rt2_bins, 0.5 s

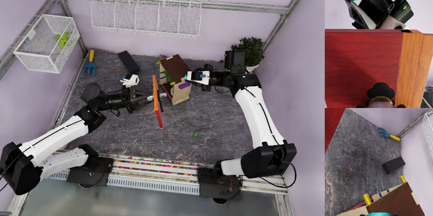R 319 -105 328, 29 86 -41, 80 1 60, 21. L 192 39 350, 18 -97 14, -2 14 99, 28. Camera -160 -30 888, 50 3 -87, 10 -100 2

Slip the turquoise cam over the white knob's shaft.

0 99 137 142 127 63 164 255 128 128 128 128 128 128 255
